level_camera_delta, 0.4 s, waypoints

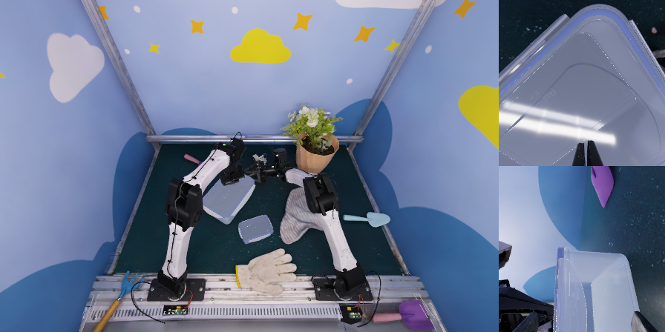R 4 810 613, -98 13 -12, 12 99 9, 68. L -61 774 534, 5 99 12, 95 -9 30, 0. Camera 876, 1 77 64, 100 -1 0

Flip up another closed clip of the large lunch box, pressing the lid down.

R486490480504497502495 L499516495497504501500
